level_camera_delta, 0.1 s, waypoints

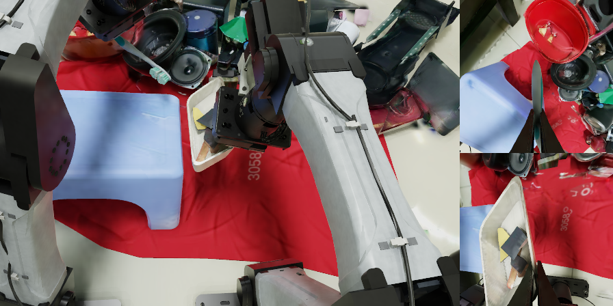R 74 533 343, -21 95 25, 98 21 0, 7. L -111 491 486, -16 96 25, 67 -8 74, 10. Camera 711, 11 85 51, 99 -13 0

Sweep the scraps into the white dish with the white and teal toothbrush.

R468477510502473502493 L481522521494471500490
